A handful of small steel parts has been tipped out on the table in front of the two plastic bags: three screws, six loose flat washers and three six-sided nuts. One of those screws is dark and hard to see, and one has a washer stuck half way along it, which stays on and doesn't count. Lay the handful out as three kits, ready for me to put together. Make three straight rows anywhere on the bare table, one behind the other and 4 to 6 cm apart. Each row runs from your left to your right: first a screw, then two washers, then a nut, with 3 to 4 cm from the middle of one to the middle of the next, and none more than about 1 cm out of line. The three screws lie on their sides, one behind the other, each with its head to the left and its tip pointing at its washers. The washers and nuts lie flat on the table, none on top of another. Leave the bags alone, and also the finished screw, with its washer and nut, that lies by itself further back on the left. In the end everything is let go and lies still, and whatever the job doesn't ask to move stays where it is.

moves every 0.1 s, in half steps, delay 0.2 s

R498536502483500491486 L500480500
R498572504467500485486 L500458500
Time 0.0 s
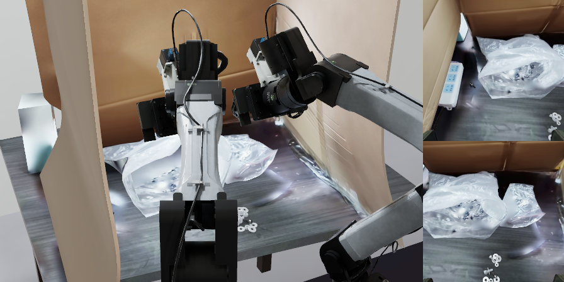C528 R522625529465555576590498543092 L480622507466554577591500541092

R495610506446500478475 L500424502
R489628507436500477481 L500396504508500501500
R484632505430502480473 L500388502510500501500
R482628505430502482481 L498388502510500501500
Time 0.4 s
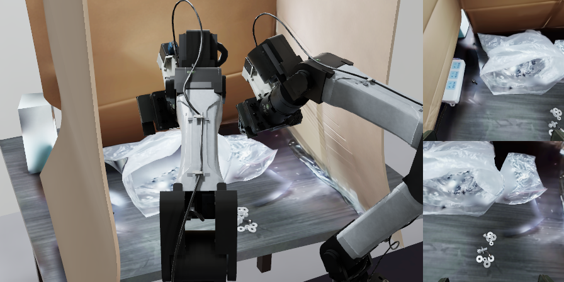C528 R523639529475574563590494543064 L480618507466557574591502541092

R482622505430504484479 L498404502510500501500
R481624508430502482488 L498416502510500499500
R480606506441502485495 L500444500508500499500
R482588505449500488500 L502464500506500500500
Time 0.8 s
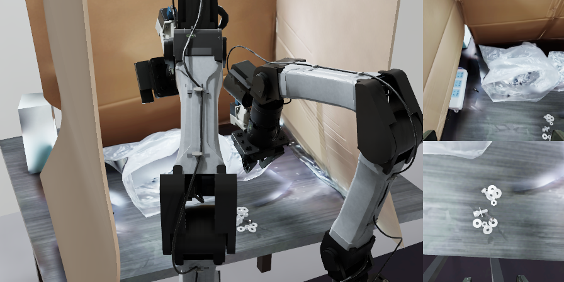C528 R523665530493596526590495543033 L480603507466556575591501541092

R484542505472500498500 L502480498
R487512509488500505500 L500480498
R489492507499500508500 L500480498506500500500
R491490507500500506500 L500480498506500500500
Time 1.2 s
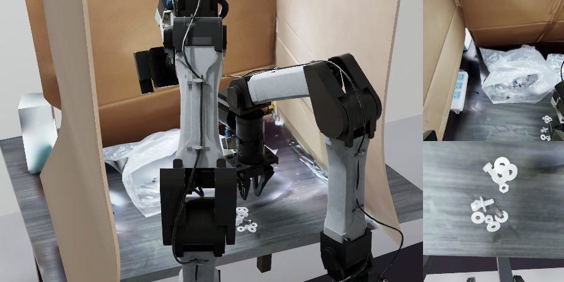C528 R522680530503600500590497543030 L480600507466556575591501541092

R493490507 L500484498
R493490507 L500490500
R495494506 L500496500
R498498502
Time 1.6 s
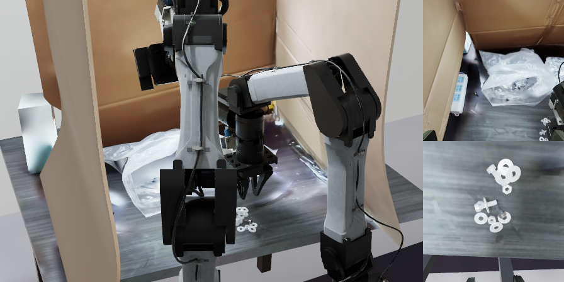C528 R521680531502600500590498543030 L480598507466554577591500541092

hold
hold
hold
R496506502500472500487
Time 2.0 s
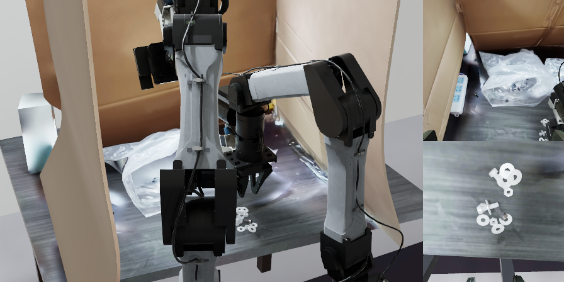C528 R521679531500600500590500543030 L480598507466554577591500541092

R494514504500444500487
R489522507502410500494
R487530507502386500500
R484536505502370500500
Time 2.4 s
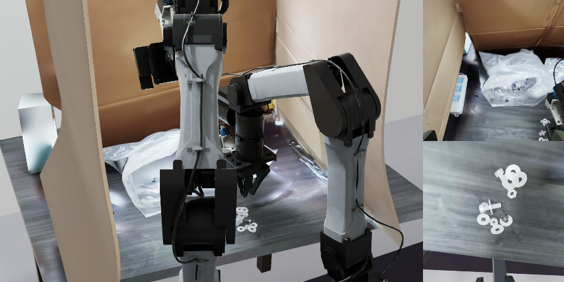C528 R520680531500600500583500556018 L480598507466554577591500541092

R486540499502362498500
R490546495502358496500
R491548491502356494500
R489548489501354492500
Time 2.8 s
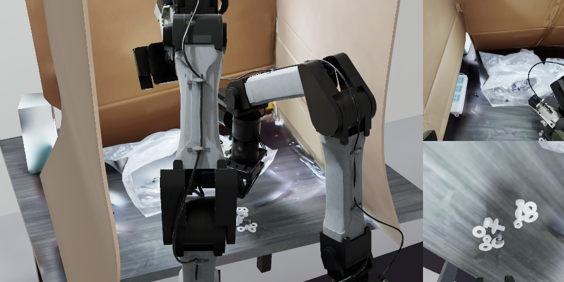C528 R518683535498600503537498593018 L480598507466554577591500541092

R487548489501354492500
R489544487501370492500
R491540485499386492500
R494542480498422494500
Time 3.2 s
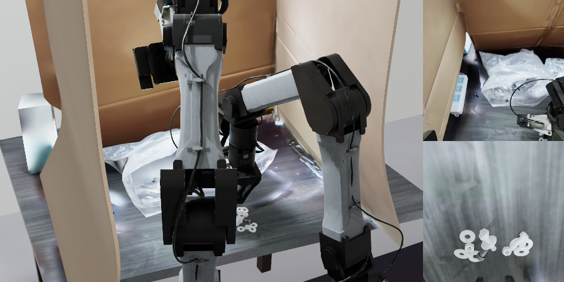C528 R516687537497600505478495597018 L480598507466554577591500541092

R496550480498452494500
R500542478496474494500
R502532476494486495500
R502522478496490496500
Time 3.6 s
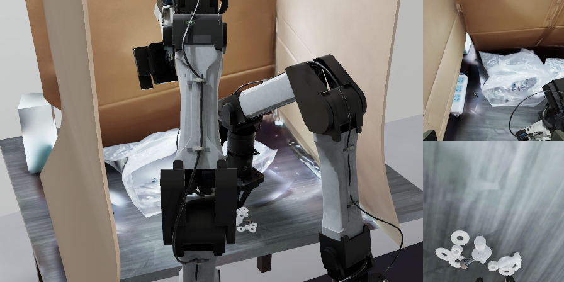C528 R515692538497600505438494578018 L480598507466554577591500541092

R500520480496494496500
R500518480496494496500
R500518480496496498500
R501516484
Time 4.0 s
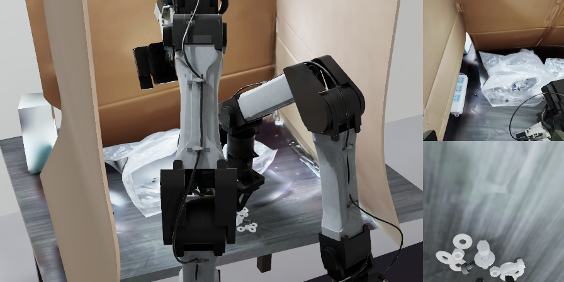C528 R515693537498600505435495576018 L480598507466554577591500541092

R501510490
R498504496
hold
hold
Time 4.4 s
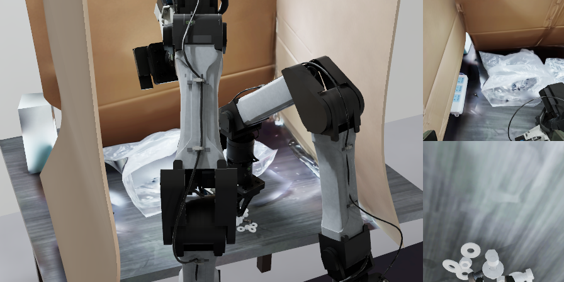C528 R515695535499600503434497575018 L480598507466554577591500541092

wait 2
R496508498
R494516498
R496522496498500496500
R500522496496500494500
R502518498496502496500
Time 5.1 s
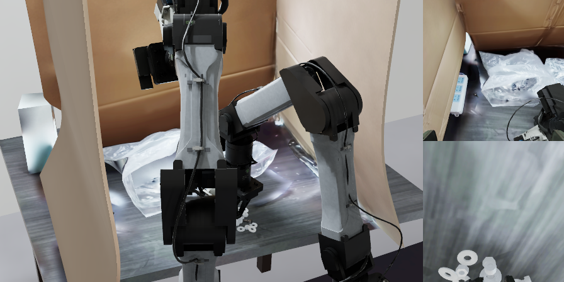C528 R514697535498600503433497574018 L480598507466554577591500541092

R502512502498502496500
R500504504
R500500506
R498496506
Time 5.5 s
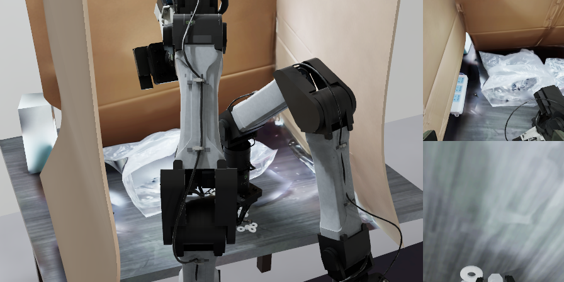C528 R514700534500600500433500574018 L480598507466554577591500541092

R498496506
R498496506
R498496506
R498496506
R498496506
R498496506
R498496506
R498496506
R498496506
R500498504
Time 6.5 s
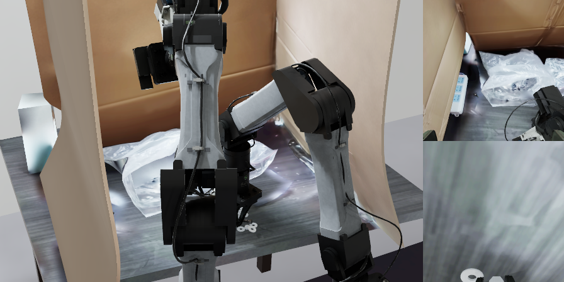C528 R514701534501600499433501574018 L480598507466554577591500541092

hold
hold
hold
R500500500500500500488
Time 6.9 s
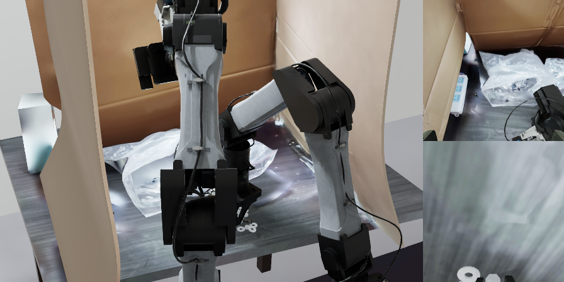C528 R514700534501600500433500575018 L480598507466554577591500541092

R500500500500500500488
hold
hold
hold
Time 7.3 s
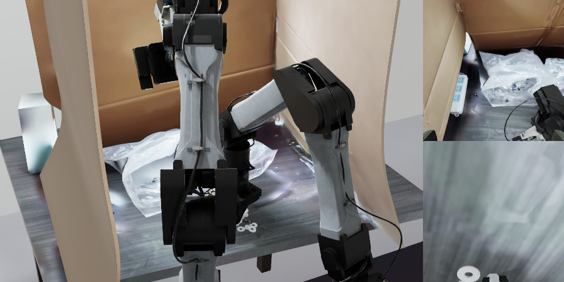C528 R514700535501600500433500575009 L480598507466554577591500541092

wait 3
R498482504504500504500
R495466506509500507500
R495460508511500509500
R495454508513500511500
R496464504509500509500
R500478500506500505500
R502486498
R504488498
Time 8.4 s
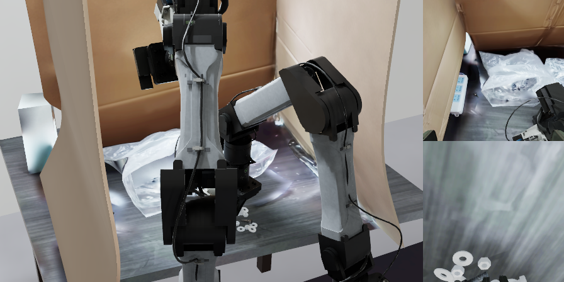C528 R513696536497600505433495574009 L480598507466554577591500541092

R504488498
R504488498
R504490496
R506498496
R504504496
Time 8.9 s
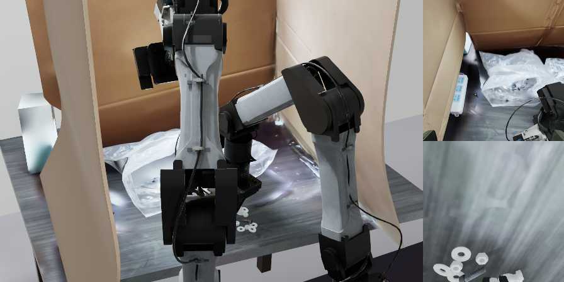C528 R513695536496600506434493574009 L480598507466554577591500541092

R504504498
hold
hold
hold
